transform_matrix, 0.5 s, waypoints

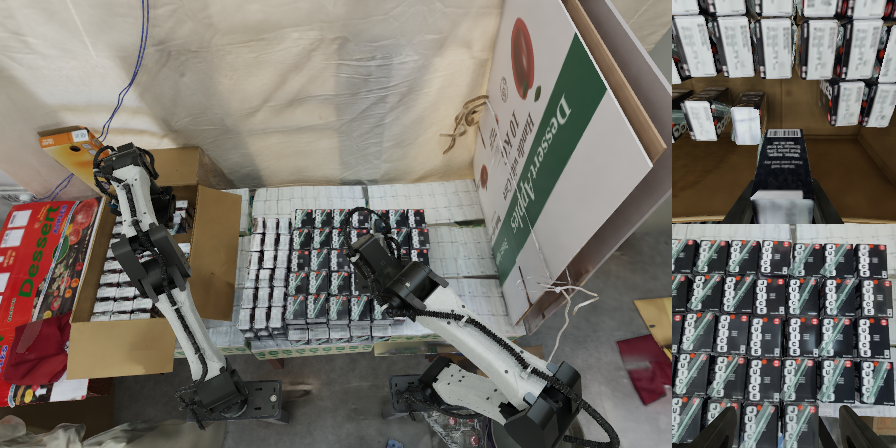R 239 -102 192, 57 0 -83, 0 -100 0, 67. L 440 427 87, 3 1 -100, 100 3 3, 32. Camera -81 3 967, 49 -2 -87, -4 -100 0
right matrix: 0.825 0.004 0.565 0.239 0.006 -1.000 -0.002 -0.102 0.565 0.005 -0.825 0.192; gripper: 0.067
left matrix: -0.033 0.999 0.026 0.440 0.999 0.033 0.006 0.427 0.005 0.026 -1.000 0.087; gripper: 0.032

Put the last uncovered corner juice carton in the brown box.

right matrix: 0.826 0.005 0.564 0.239 0.006 -1.000 0.000 -0.102 0.564 0.004 -0.826 0.192; gripper: 0.068
left matrix: -0.024 1.000 -0.008 0.458 1.000 0.024 -0.009 0.431 -0.009 -0.008 -1.000 0.033; gripper: 0.026
